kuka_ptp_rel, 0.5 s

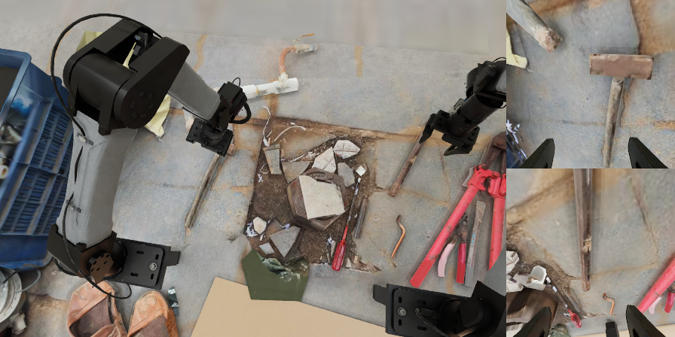R joints -13 163 111 -51 -2 11, 411 -395 138, -20 8 -98, -40 -92 1, 69. L joints -23 145 68 -17 -20 -12, 334 234 150, 8 34 -94, -18 -92 -35, 65. Camera 59 1 887, 28 12 -95, 16 -98 -8

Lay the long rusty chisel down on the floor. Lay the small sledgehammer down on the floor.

R: PTP_REL {A1 0.02, A2 0.10, A3 0.19, A4 -0.02, A5 -0.02, A6 0.03}
R: GRIP(69.8)
L: PTP_REL {A1 0.14, A2 -0.34, A3 -0.16, A4 0.27, A5 0.01, A6 0.13}
L: GRIP(66.0)
